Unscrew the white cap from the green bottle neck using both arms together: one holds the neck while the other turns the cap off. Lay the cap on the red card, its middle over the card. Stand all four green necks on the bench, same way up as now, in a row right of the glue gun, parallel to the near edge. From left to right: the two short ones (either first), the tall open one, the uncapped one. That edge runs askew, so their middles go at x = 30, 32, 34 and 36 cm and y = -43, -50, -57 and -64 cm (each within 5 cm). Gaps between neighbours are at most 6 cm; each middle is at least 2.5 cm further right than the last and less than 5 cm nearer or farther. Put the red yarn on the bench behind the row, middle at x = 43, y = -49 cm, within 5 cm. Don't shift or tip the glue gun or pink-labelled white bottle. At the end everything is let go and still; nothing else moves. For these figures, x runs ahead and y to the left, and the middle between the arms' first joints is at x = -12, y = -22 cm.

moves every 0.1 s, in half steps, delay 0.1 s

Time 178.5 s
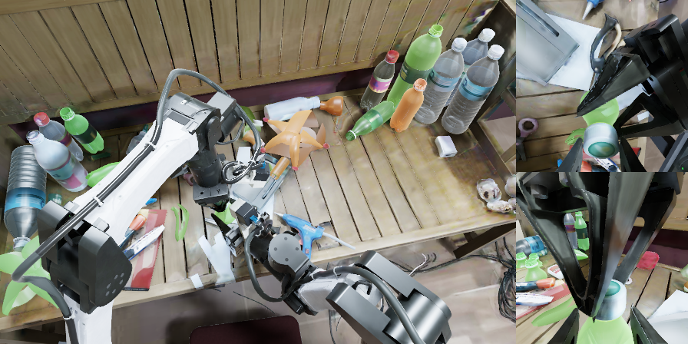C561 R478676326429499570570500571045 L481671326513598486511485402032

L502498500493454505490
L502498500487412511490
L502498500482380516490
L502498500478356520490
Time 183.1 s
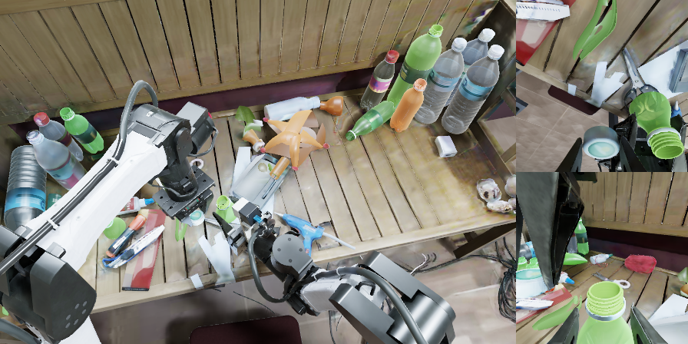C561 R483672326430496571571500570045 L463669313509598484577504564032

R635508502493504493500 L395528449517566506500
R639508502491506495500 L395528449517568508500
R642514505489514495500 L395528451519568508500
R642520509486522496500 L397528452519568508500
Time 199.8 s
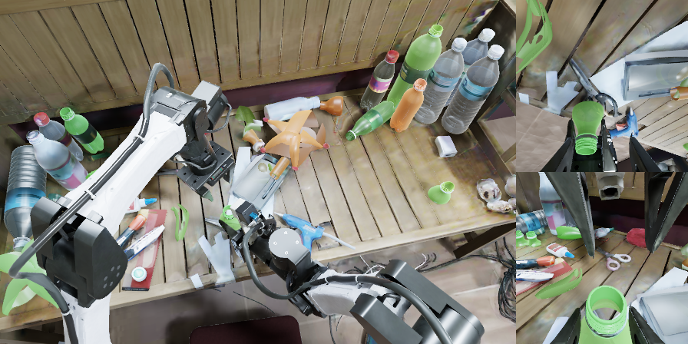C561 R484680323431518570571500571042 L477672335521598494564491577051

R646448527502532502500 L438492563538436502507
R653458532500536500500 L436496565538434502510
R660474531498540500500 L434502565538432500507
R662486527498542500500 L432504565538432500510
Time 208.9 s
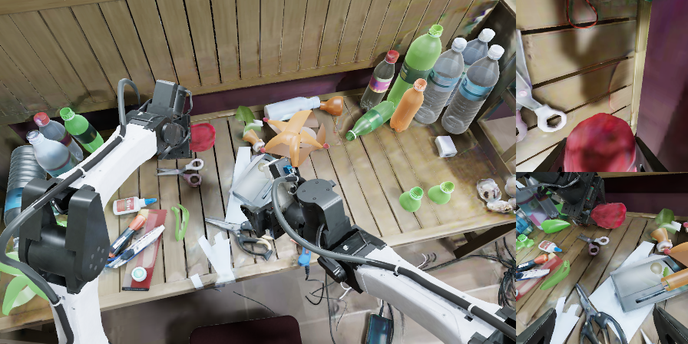C561 R499666328438547563577521561088 L454686374507587549501451587057

L579426441519570496500
L579420443521572494500
L579418443521572494500
L579420443521572492500
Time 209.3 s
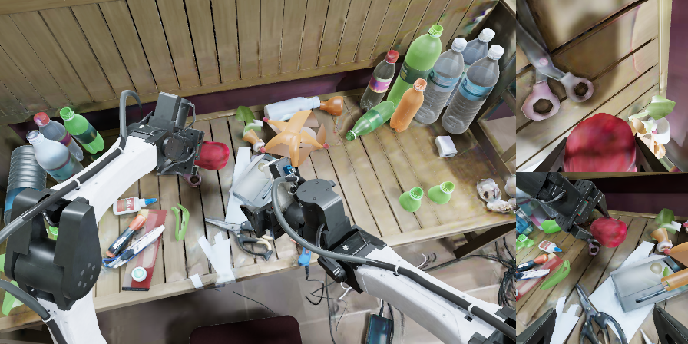C561 R499666328438547563577521561088 L464686365524587542527452583057

L580422439521572492500
L578426433519572492500
L574428436519566492500
L569428442521562492500
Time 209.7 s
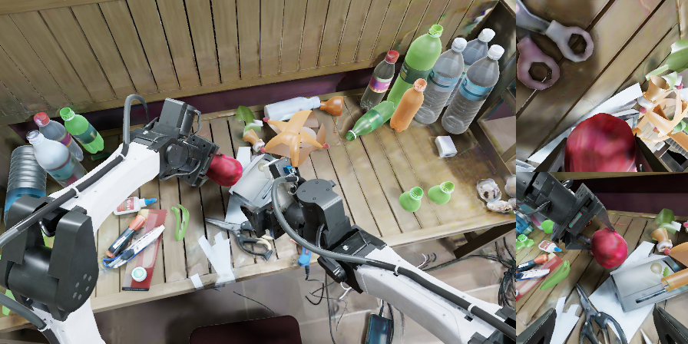C561 R499666328438547563577521561088 L473685357537587533548451573057

L556430452521550492500
L545430461521542492500
L531432475519528492500
L522432486519518494500
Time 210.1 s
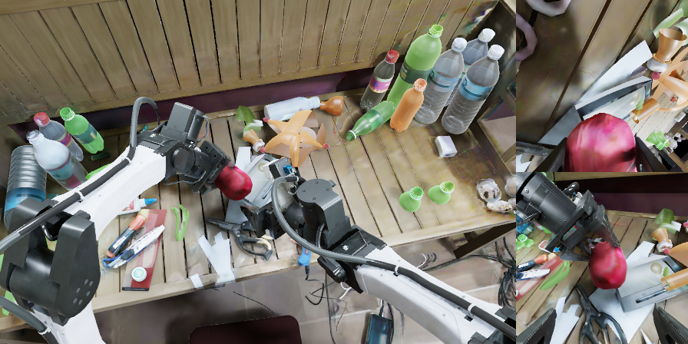C561 R499666328438547563577521561088 L480684350546586524563450559057

L517432492519512494500
L515432494519508494500
L515432496519508494500
L515432496519506494500
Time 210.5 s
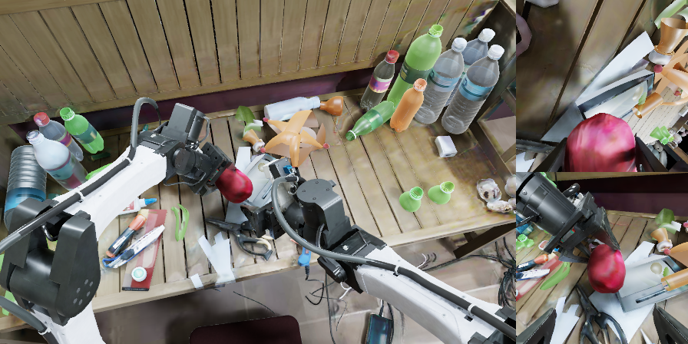C561 R499666328438547563577521561088 L480684349546586523565450557057

L512438497517506494500
L506456499513504495500
L502478500506502497500
L500494500
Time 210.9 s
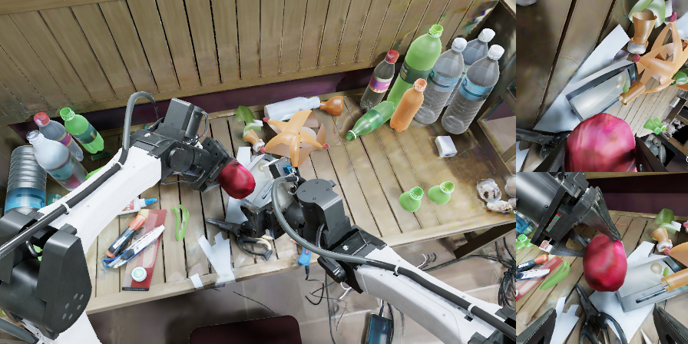C561 R499666328438547563577521561088 L482676349549583527565444552057

hold
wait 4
R491508511
R479516524500498500500
R468524536
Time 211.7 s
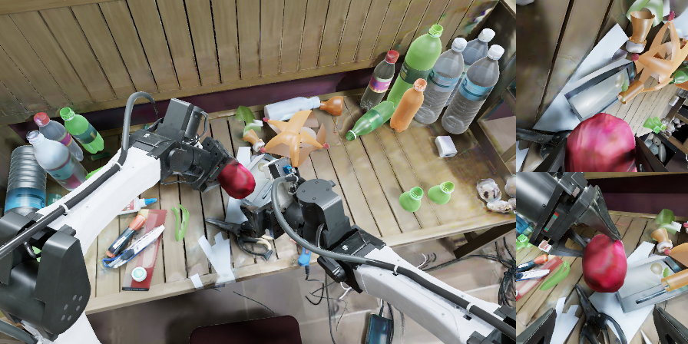C561 R499667328438547563577521561088 L482676349550582527565444551057

R461518544
R459510541
R461508540502498502500
R464508536
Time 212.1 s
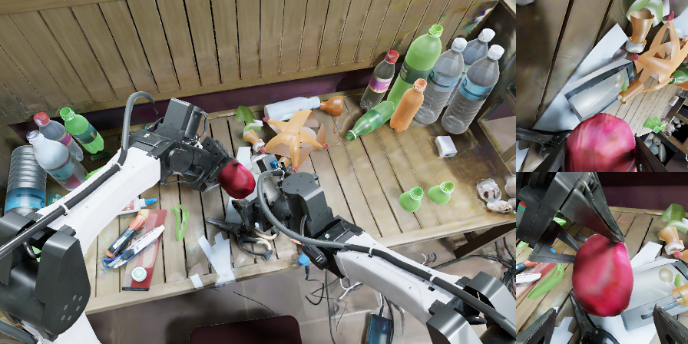C561 R492673334437548561576521561088 L482676349550582527565444551057

R466508534
R475502523
R486496514
R493488511504500502495
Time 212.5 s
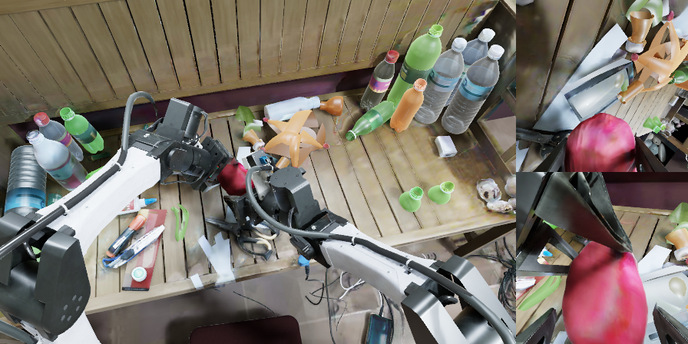C561 R489676338437549561576521562088 L482676349550582527565444551057

R493486511504500502495
R493488509504500502494
R495488509502500502494
R495492505502500502494
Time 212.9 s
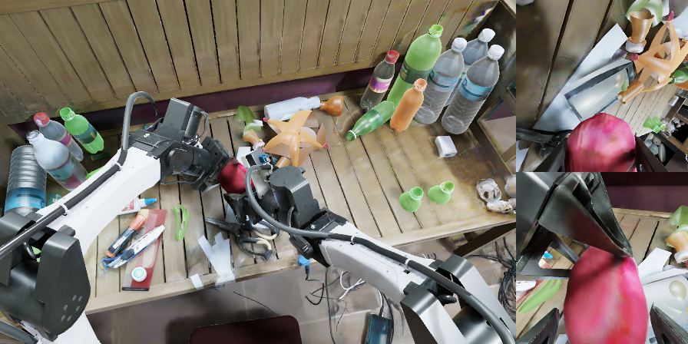C561 R488675338437547561575521562080 L482676349550582527565444551057

R498498504500500502494
R500502502500500500494
R500500502500500500494
R500498502500500500494
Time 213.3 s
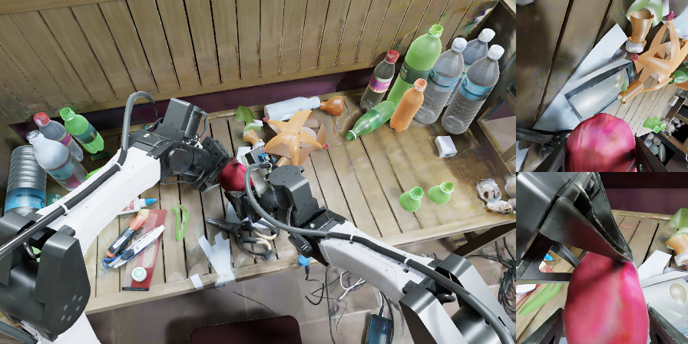C561 R488675339436547561575521562071 L482676349550582527565444551057

R502498500500500500494
R502500500500500500494
R502502500500500500494
R502502500500500500494
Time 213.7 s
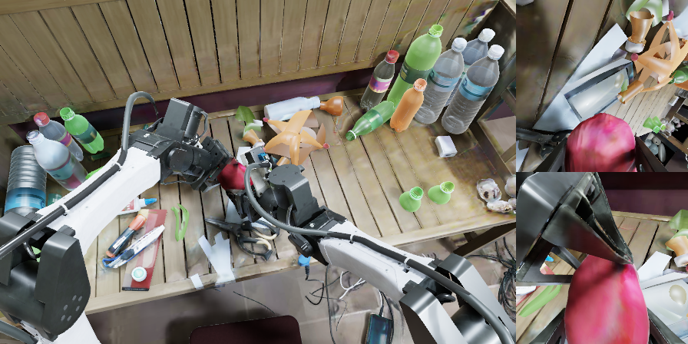C561 R488674339436547562575521562063 L482676349550582527565444551057

R502502498500500500494
R502502498500500500494
R502502498500500500494
R502502498500500500494
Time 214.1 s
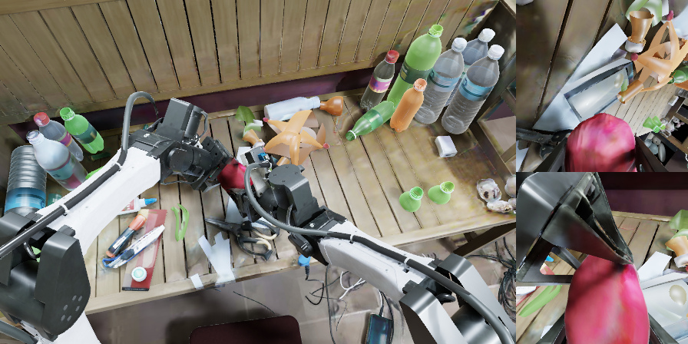C561 R488674339436546562575521562057 L482676349550582527565444551057

R502502498500500500495
R502502498500500500495
R502502498498500500507 L500502500500498502524
L500502500500498502524
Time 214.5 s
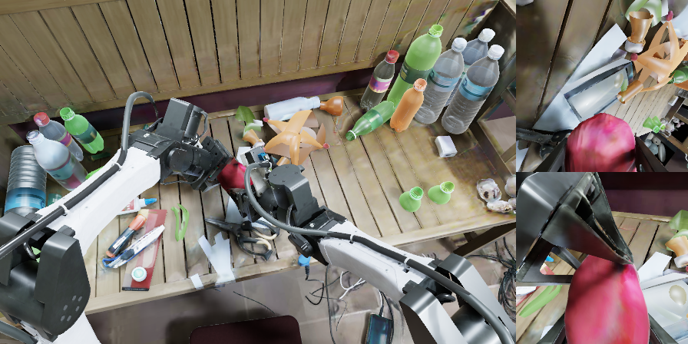C561 R488674339436546562575521562056 L482676349550582528565443551067

L500502502500498502513
hold
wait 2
L483488506
L468476512
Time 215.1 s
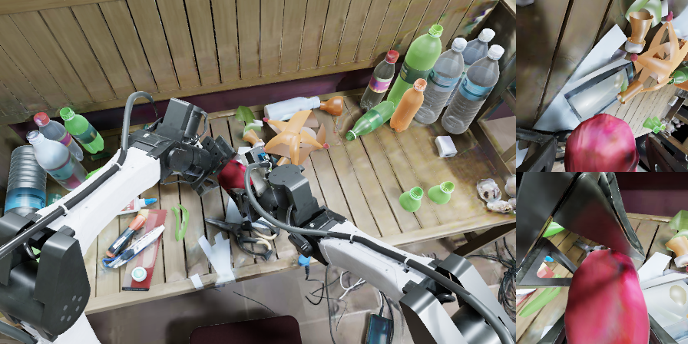C561 R488674339436546562575521562056 L482676349550582528565444551079

R520498486 L440464511501492508500
R541492477 L417452520506486515500
R577476465 L402460511507474529495
R605446466507502505500 L401470504507466539495
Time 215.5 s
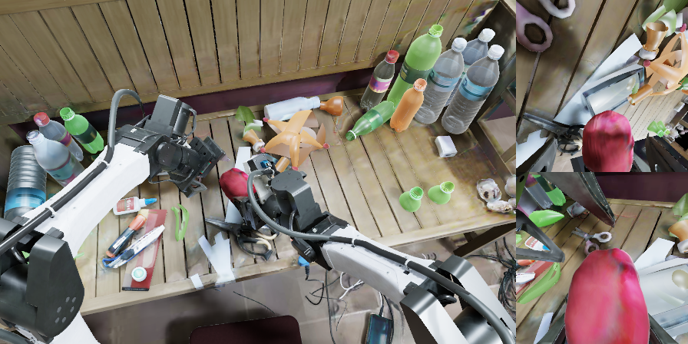C561 R493679334437552558576522562056 L472674347541587526565452559078

R631438495511500505500 L400484498507458547494
R639448516511498505500 L394496494504452551494
R645468531510494503500 L391508487500448554494
R642482527506492501500 L387516481497446556494
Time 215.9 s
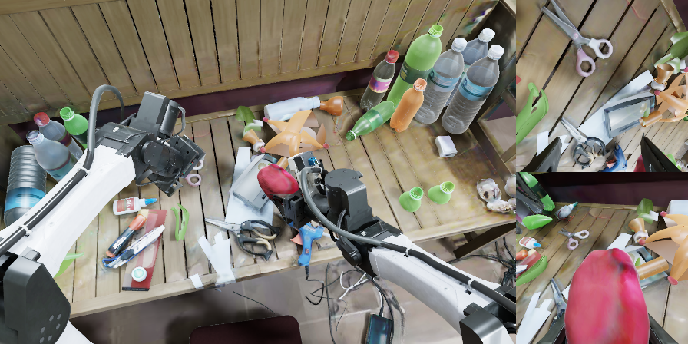C561 R515673336439549563578523558056 L459671345518593533563463569070

R636480528506494499500 L388516479497446558494
R633474532508496499500 L392512475499446558495
R632468544509512495500 L396508476499446558494
R632462558511526491500 L396510476499446558495
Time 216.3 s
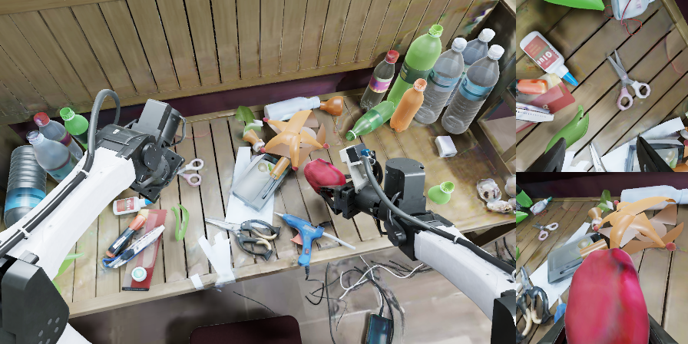C561 R544676342444552564582525552056 L441672340479593529549484586061

R615466564508540485500 L396514478499448560494
R607480565502554482500 L395518482499448560495
R593492563498564480500 L395518482499448560494
R593500563494572479500 L393514481499448560495
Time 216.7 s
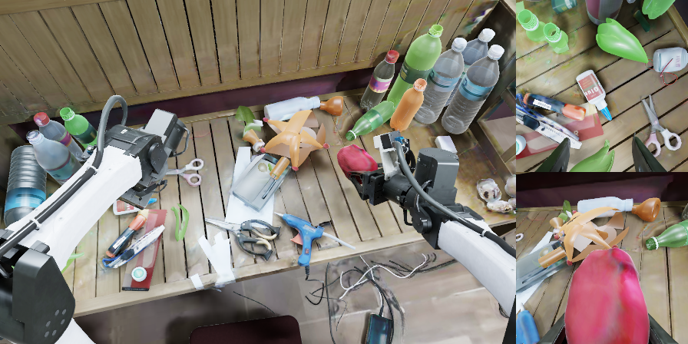C561 R559673350462555574592517535056 L427673334449584518529497596053

R592506561492578479500 L385518483501450559494
R590504559494580479500 L373524487505448559495
R582510556496578479500 L374538491506460549495
R583516552496578479500 L382556490502472538500
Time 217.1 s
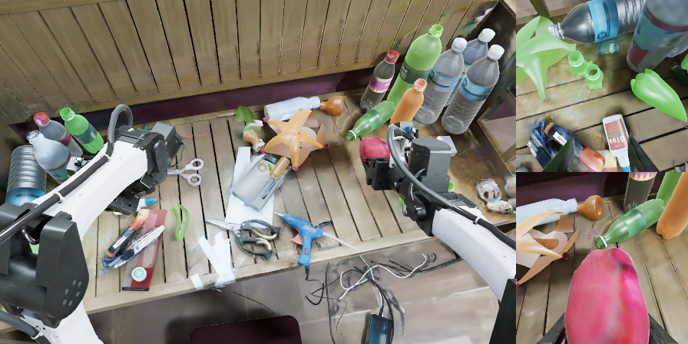C561 R570676357491562578599509504056 L412676330428570503506503600046

R570544540498564484500 L409556489497486526500
R553566528502548486500 L431550488492494517500
R534568518505530491500 L459532491488500513500
R519564508503520494500 L475522491487502511500
